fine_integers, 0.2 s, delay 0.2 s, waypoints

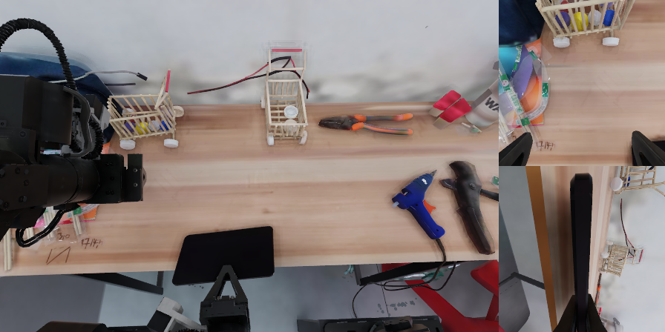R 113 31 39, 93 1 -38, 38 5 92, 8. L 258 215 129, 45 0 -89, 0 -100 0, 94. Camera 57 4 545, 46 -3 -89, -3 -100 2
11350,3063,3881,14394,15288,9792,803,25769,21491,12884,30528,20,7221,9400

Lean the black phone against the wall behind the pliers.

11542,2989,4047,14857,15291,9733,0,25698,21506,12849,30621,206,7229,9400
